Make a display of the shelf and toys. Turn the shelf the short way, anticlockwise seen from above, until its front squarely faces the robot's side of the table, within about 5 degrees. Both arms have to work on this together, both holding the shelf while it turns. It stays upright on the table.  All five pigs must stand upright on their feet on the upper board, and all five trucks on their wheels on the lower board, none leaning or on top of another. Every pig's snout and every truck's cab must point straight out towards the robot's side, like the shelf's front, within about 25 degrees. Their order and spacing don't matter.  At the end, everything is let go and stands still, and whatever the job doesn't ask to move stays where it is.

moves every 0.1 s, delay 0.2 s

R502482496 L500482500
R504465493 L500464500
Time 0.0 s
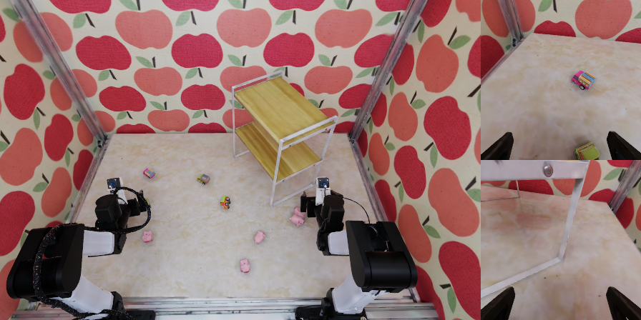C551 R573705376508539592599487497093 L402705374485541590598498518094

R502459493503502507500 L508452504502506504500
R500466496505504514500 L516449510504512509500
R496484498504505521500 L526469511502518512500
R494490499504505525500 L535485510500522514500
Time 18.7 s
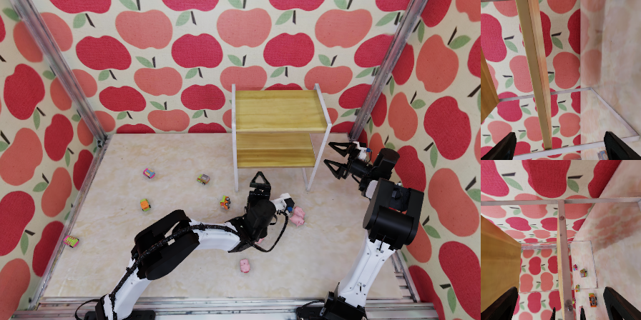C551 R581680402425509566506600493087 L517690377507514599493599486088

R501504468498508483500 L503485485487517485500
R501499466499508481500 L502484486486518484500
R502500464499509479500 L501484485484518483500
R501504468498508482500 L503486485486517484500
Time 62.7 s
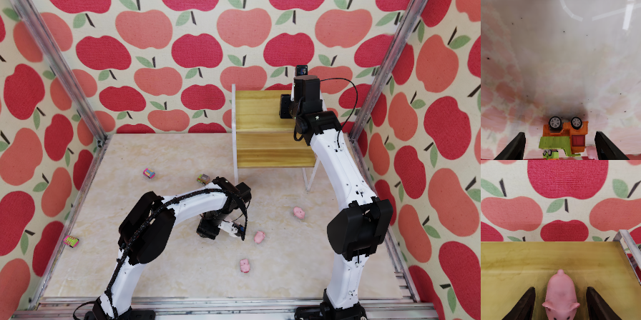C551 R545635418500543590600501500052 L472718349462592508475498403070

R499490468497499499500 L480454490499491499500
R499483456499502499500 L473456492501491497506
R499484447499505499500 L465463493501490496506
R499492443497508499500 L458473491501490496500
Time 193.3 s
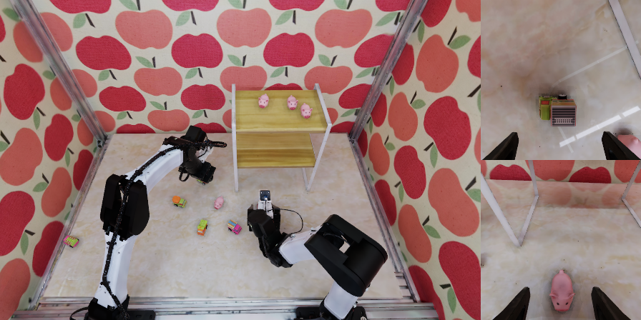C551 R522709364496545589600501504063 L465710398515595528590499456084

R503507497 L499498500
R502504498 L499498500
L499497500
L499497500
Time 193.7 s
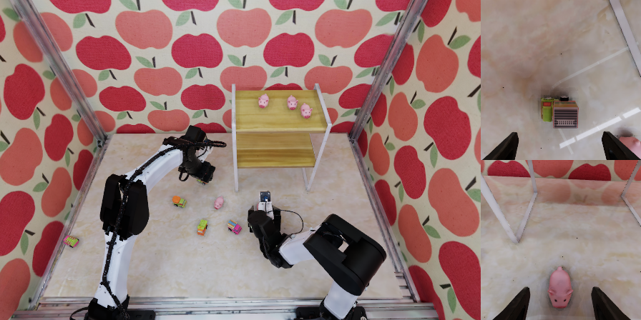C551 R522710364497546589600499504063 L465710398515595528590499456084

L499497500
L499497500
L499497500
L500497500
L500497500
L500497500
L500497500
L500496501
L501495501
L500495501
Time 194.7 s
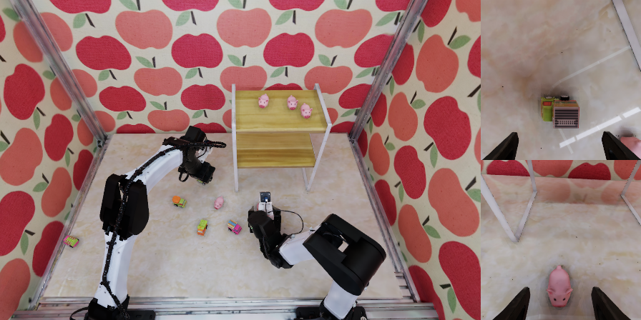C551 R522711364497546589600499504063 L465710398515595528590499456084

R499510503501499500495 L501506505501503500495
R499519506500498500495 L502516509501506500495
R499526509500498500491 L503525510501507500491
R497524512501497500492 L504532509500508500491
R497516514502497501495 L505530507500507500492
R495511516502497502500 L506525505500505499500
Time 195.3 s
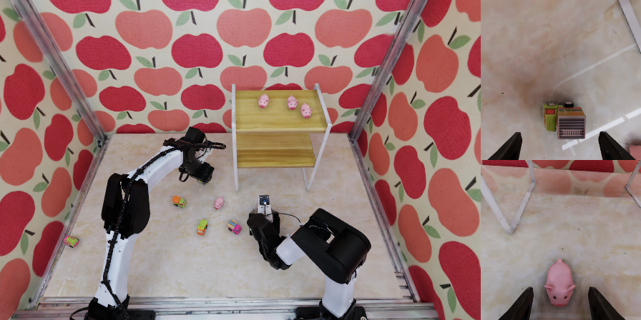C551 R523718364497547588600498504054 L464714400514595528589500454075

R494502514503497503500 L506516503500504499500
R494501510501497501500 L506510502500503498500
R495501506500497500495 L505506501500503498495
R495501505500498500495 L505505500499503499495
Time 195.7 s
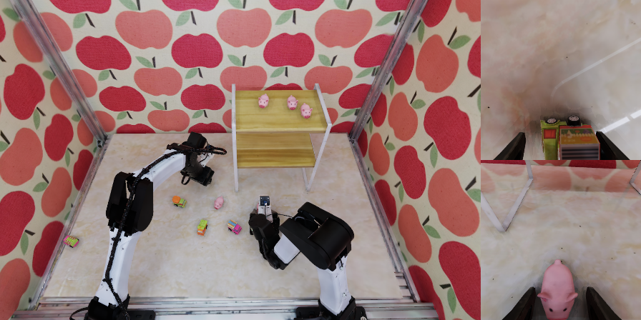C551 R523721367497545589600500504052 L464720401514595528588501452070

R496501505500498500491 L504505498499503499491
R496501505500498500491 L504505498499503499491
R496501505499498499491 L504505498499503499491
R496501505499498499491 L504505498499503499491
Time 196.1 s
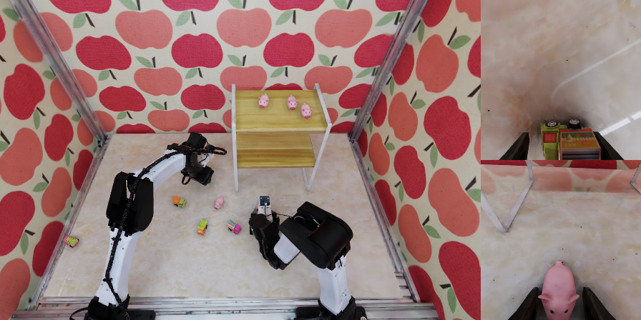C551 R522721367496545589600500504043 L465721402515595529588501452061

R496501505499498499491 L504504498499503499491
R496501505499498499491 L504504498498503499491
R496501505499498499491 L504504498498503499491
R496501505499498499491 L504504498498503499491
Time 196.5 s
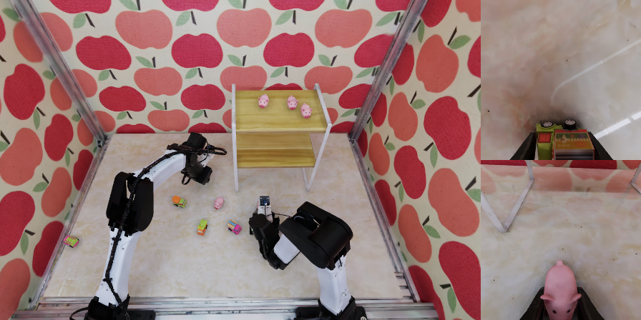C551 R522721367496545589600500504028 L465721402515595529588501452048

R497502504499498499491 L504504498498502499495
R499503502499499499491 L504504498498502499495
R501503500499499499495 L504504498498502499495
R501502500499499500495 L504504498498502499506
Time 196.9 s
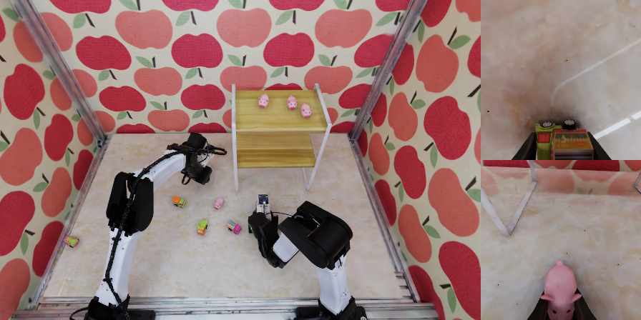C551 R521721368495545589600500505022 L465721402515595529588501452047

R501502500499500500495 L504504498
R501502500499500500506 L504504498
R501487500 L504491498498505499500
R501473500 L503478498499508499500
